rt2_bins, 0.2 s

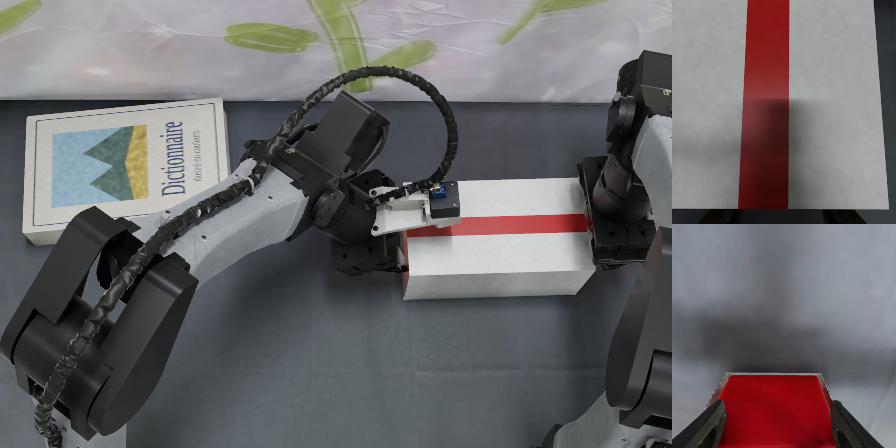R 285 -320 73, -1 -8 -100, -100 1 1, 75. L 285 -90 62, -1 -56 -83, -100 1 1, 53. Camera -61 -6 954, 39 -2 -92, -4 -100 0

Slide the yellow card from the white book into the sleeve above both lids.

0 128 128 128 128 128 128 51 128 130 128 128 128 128 108
